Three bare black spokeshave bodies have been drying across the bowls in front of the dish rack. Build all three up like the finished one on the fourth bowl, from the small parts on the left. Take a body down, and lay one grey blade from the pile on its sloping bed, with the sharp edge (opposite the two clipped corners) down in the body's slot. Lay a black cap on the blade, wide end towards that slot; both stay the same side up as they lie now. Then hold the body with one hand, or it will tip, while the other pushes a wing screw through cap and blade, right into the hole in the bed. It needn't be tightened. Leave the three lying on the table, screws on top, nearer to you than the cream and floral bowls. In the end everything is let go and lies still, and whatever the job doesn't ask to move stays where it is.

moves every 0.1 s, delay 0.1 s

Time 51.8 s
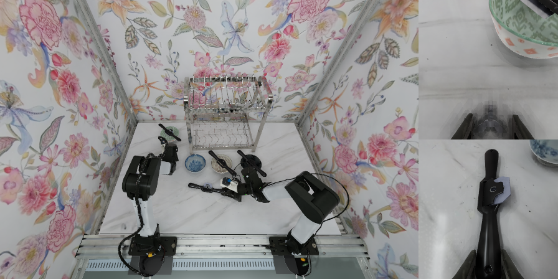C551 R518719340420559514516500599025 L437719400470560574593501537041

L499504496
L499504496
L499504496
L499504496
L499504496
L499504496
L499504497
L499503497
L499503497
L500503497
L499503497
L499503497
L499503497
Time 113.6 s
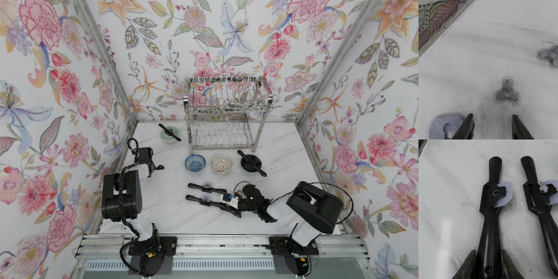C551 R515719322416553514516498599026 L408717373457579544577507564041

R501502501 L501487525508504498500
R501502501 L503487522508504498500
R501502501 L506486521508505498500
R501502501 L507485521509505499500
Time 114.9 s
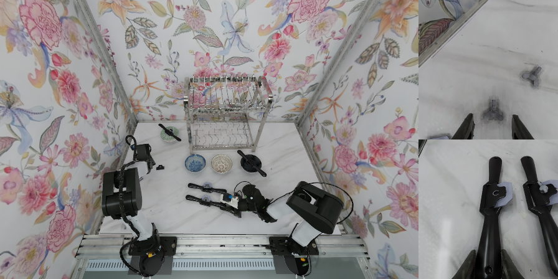C551 R515719322416553514516498599026 L407714379459576551579500562041

R501502501 L501501497
R501502501 L501501497
R501502501 L501501497
R501502501 L500501497
R501502501 L500501497
R501502501 L500501497
R501502501 L500500498
R501502501
R501502501
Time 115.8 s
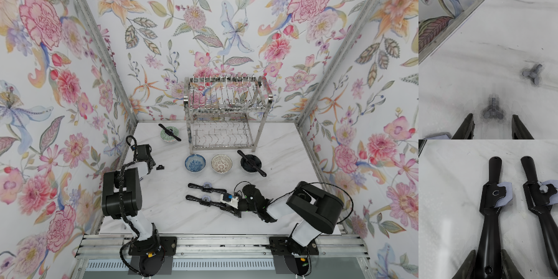C551 R515719322416553514516498599026 L408714379460576551579501562040

R501502501
R501502500
R501502500
R501502501
R501502501
R501502501
R501502500 L500506499
R501502501 L501510500
R501502501 L501513500
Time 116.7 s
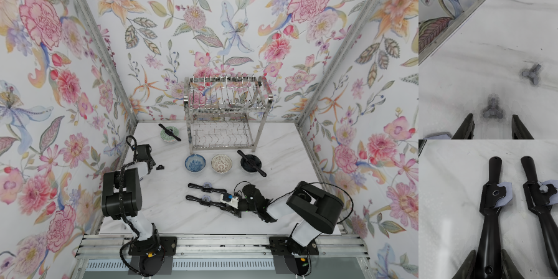C551 R515719322416553514516498599026 L408714378460576551579501562040

R501502501 L500514502
R501502500 L499513502
R501502501 L499515502
R501502501 L499517501
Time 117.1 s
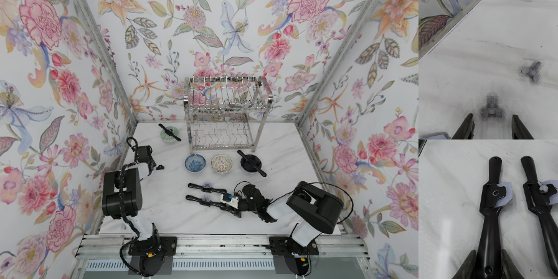C551 R515719322416553514516498599026 L408715378460575552579500561040

R501502501 L499519501
R501502501 L499519500
R501502500 L498515500
R501502501 L498512501
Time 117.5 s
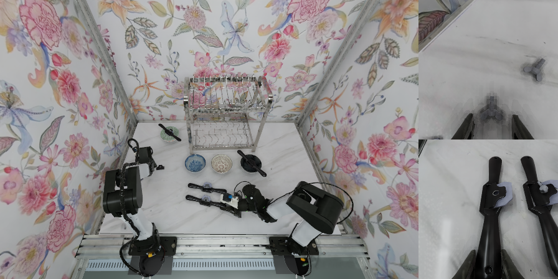C551 R515719322416553514516498599026 L408718378460576552579500561040

R501502501 L498510501
R501502501 L498510500
R501502501 L499511500
R501502501 L499511500
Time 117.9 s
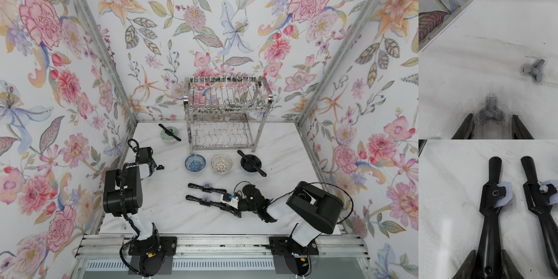C551 R515719322416553514516498599026 L408718379460575552579500561040

R501502501 L499510499
R501502500 L499505500
R501502500 L499503499
R501502501 L500503498
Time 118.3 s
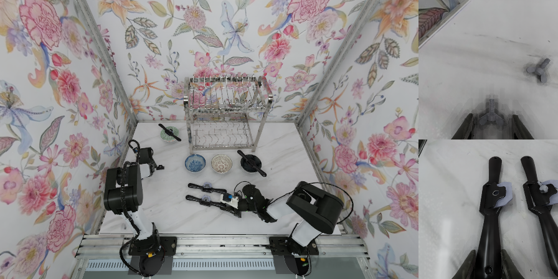C551 R515719322416553514516498599026 L408720379459575552579500561040

R501502501 L500503498
R501502501 L500503498
R501502501 L500503498
R501502500 L500503498
R501502501 L500503498
R501502501 L500503498
R501502501 L500503498
R501502501 L501503498
R501502501 L501503498
R501502501 L501503498
R501502500 L501502498
R501502500 L501502498
R501502501 L500502498
R501502501 L500502498
R501502501 L500502498
R501502501 L501502499498501500471
R501502501 L501502499498501500471
R501502501 L502503498498501499485
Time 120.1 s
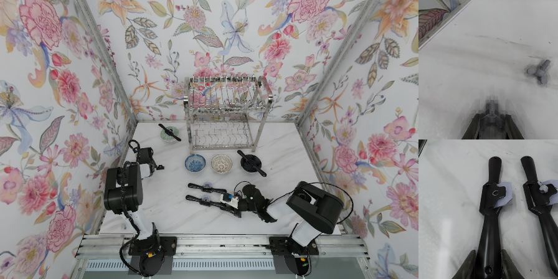C551 R515719322416553514516498599026 L408720379459575552579500562025

R501502501 L501502498498501499489
R501502501 L502502498498501499489
R501502500 L502502499498501499489
R501502500 L502496499
R501502501 L502489498
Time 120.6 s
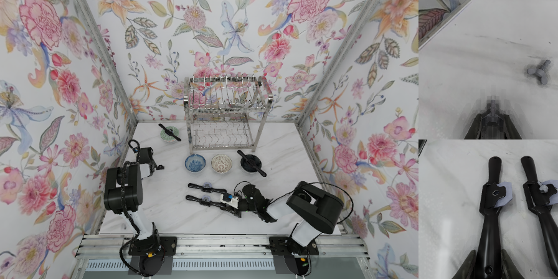C551 R515719322416553514516498599026 L408720379459575551579501562024

R501502501 L505479497499502499490
R501502501 L508468495499503499490
R501502500 L518463489499505498490
R501502500 L527458489500507497490
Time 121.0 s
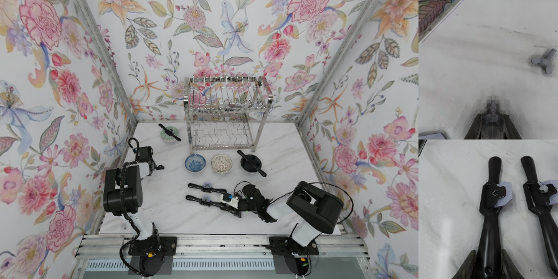C551 R515719322416553514516498599026 L409719375461580545579504561024

R501502501 L533454492503509497490
R501502501 L535456491503510496490
R501502501 L536461489502510495490
R501502501 L536464487501510494490
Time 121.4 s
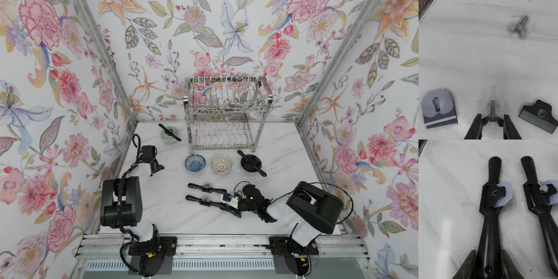C551 R515719322416553514516498599026 L419713368469585542585505553024

R501502501 L526469495503507496490
R501502501 L526470495503507496490
R501502500 L530469495502508495490
R501502501 L537467491502510494490
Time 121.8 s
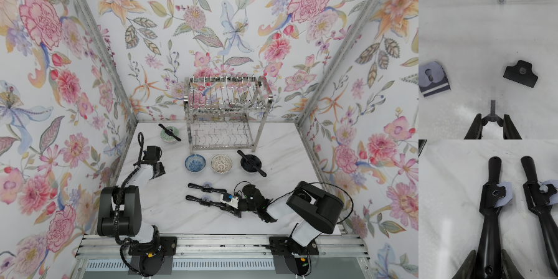C551 R515719322416553514516498599026 L429710361477591536590506544024

R501502501 L527468498505507495490
R501502501 L527471496504507495490
R501502500 L529473494501508495490
R501502501 L535473491500509495490
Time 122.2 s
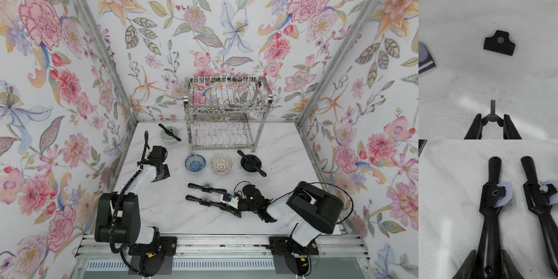C551 R515719322416553514516498599026 L439707354485595529594505533024

R501502501 L539472490500511494490
R501502501 L539474487499511494490
R501502501 L536477487499510494490
R501502500 L538479486498510494490
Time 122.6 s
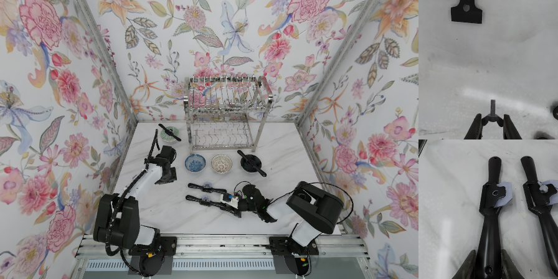C551 R515719322416553514516498599026 L449705348491597521598505521024

R501502500 L539480485497510494490
R501502501 L538481485497509494490
R501502501 L539484485496509495490
R501502501 L539489483495509496490
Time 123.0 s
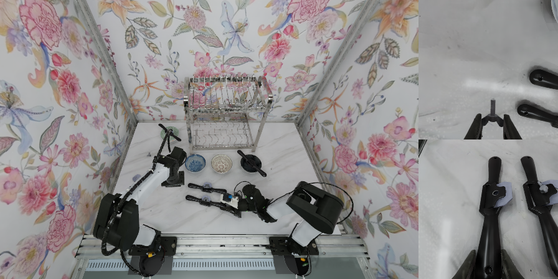C551 R515719322416553514516498599026 L460702341495599513600504508024

R501502501 L540492482494509496490
R501502501 L541493482494509496490
R501502501 L541493483495508496490
R501502500 L542494482494508496490
